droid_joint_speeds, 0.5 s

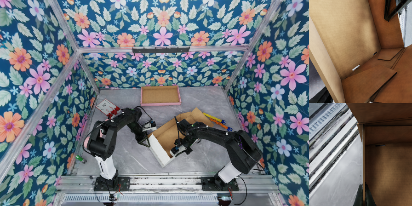R joints 34 93 53 -49 -41 -91, 145 -70 59, -41 52 -75, 80 60 -2, 4. L joints -20 105 70 -68 43 54, 221 106 80, -42 -57 -71, -79 -16 59, 79. Camera -107 50 910, 61 1 -79, 0 -100 -2

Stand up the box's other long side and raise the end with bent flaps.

[0.00, 0.00, 0.00, 0.00, 0.00, 0.00, 1.00, -0.03, -0.11, -0.14, 0.17, -0.10, 0.27, 0.18]
